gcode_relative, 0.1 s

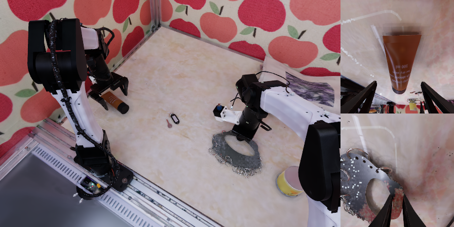R 335 -34 19, 2 -1 -100, 100 -5 2, 20. L 221 428 42, -6 -27 -96, 98 -18 -1, 89. Camera -96 -13 696, 47 29 -83, 52 -86 -1

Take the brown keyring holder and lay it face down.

T1 G91 G1 X0.0 Y0.0 Z0.0 A-0.2 B0.1 C0.0 S0.0
T2 G91 G1 X-0.3 Y-0.2 Z-2.2 A0.0 B0.0 C0.0 S90.3
